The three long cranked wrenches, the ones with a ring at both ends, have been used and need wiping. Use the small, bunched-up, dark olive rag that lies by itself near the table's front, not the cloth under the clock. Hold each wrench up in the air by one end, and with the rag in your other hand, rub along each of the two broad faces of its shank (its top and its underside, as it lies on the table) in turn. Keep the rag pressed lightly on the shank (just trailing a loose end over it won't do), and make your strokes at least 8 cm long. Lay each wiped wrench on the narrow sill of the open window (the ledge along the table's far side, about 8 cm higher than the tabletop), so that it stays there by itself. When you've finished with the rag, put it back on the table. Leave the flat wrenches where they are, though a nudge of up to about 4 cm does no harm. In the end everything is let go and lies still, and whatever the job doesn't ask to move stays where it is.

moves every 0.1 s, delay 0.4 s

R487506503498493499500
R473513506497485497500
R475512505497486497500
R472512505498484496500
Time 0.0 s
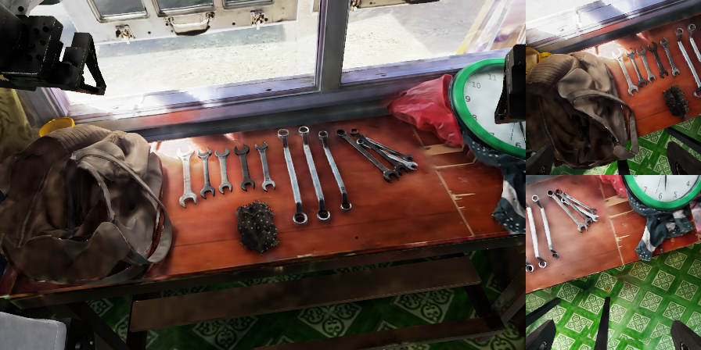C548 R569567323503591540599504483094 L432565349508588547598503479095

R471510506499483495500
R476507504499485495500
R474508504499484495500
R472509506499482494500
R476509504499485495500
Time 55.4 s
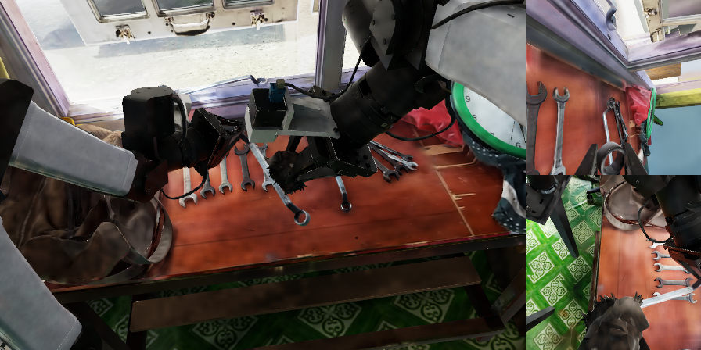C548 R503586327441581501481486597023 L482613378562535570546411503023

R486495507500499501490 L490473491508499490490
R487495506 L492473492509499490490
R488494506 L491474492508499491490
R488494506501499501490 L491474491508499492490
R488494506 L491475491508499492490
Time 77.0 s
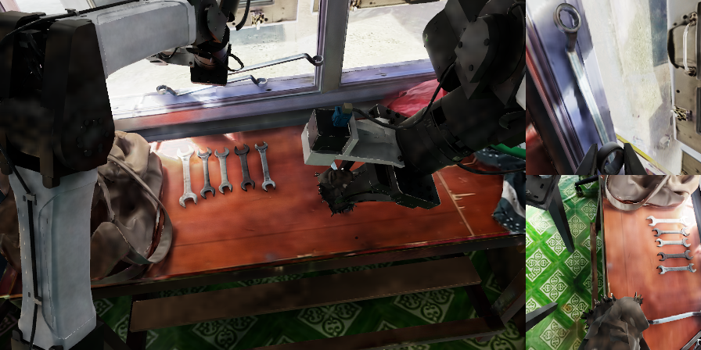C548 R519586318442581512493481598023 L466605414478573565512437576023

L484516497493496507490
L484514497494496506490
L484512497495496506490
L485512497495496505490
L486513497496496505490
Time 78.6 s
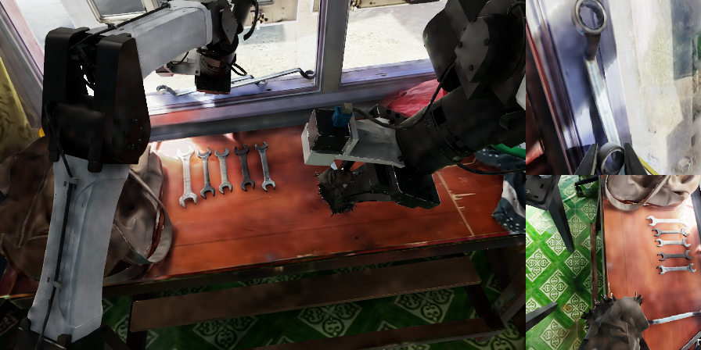C548 R519586318442581512493481598023 L463615416470579553509447584023

L499500498
hold
hold
L501499501501500500490
L503498504502500500490
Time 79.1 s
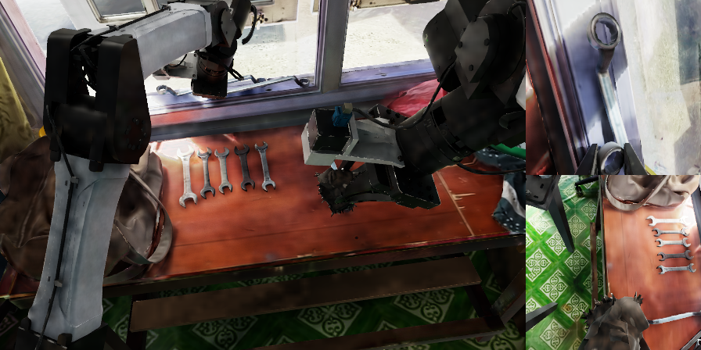C548 R519586318442581512493481598023 L461617415466580550509450586023

L503499504
L503499504
L503499503
L503499502
L503499502
L503500502
L503500502
L503500502
L503500502
L502500502
L502500502
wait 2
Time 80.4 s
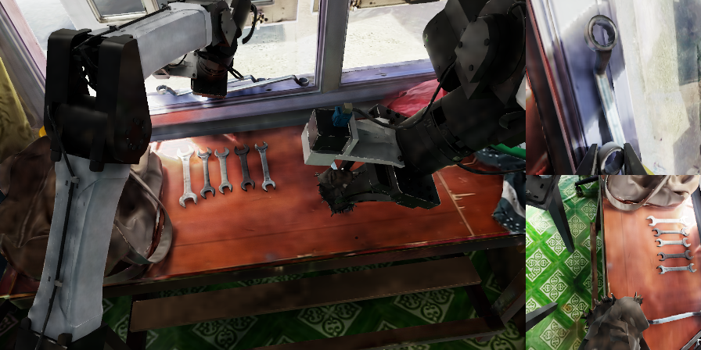C548 R519586318442581512493481598023 L461616415465579550509449586023

hold
hold
hold
L500500499500500500514
L500500499500500500511
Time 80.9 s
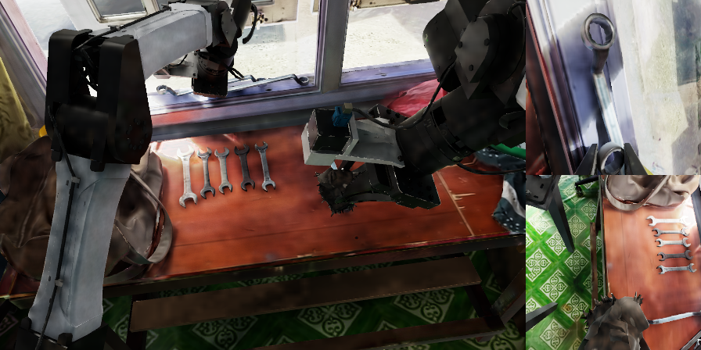C548 R519586318442581512493481598023 L461616416466579551509449585023

L500500499500500500509
L499501498
L499501497
L499501497
L499496495
L500491492
L500481487499500501508
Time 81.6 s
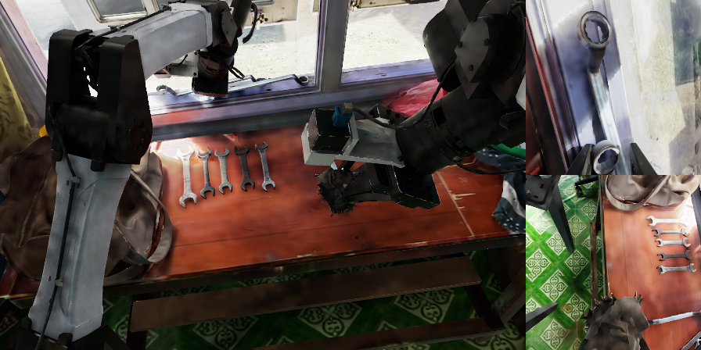C548 R519586318442581512493481598023 L461616416466578552508447585033

L501471482499500501508
L506467472500502501500
L510464463501503500500
L519473464501509500500
L527483471501514500500
L535494481501520501500
L541501487500524501500
